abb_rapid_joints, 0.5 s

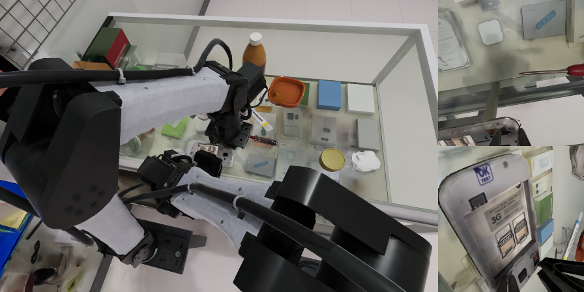R joints 71 118 72 -34 44 -10, 238 100 21, 70 -11 -71, 69 -18 70, 0. L joints -29 107 70 -53 1 -17, 289 71 27, 1 -1 -100, -20 -98 1, 11. Camera 59 -1 548, 38 18 -91, 21 -97 -10
T_ROB_R: MoveAbsJ [71.1,117.9,71.7,-34.2,44.5,-10.0], vmax, fine, tool0;
T_ROB_R: g_MoveTo 0.0;
T_ROB_L: MoveAbsJ [-28.7,106.9,69.8,-52.9,0.7,-16.9], vmax, fine, tool0;
T_ROB_L: g_MoveTo 10.8;

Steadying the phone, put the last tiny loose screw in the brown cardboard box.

T_ROB_R: MoveAbsJ [71.1,118.0,71.6,-34.4,42.7,-10.3], vmax, fine, tool0;
T_ROB_L: MoveAbsJ [-28.9,108.3,69.8,-53.0,0.5,-17.1], vmax, fine, tool0;
T_ROB_L: g_MoveTo 9.3;
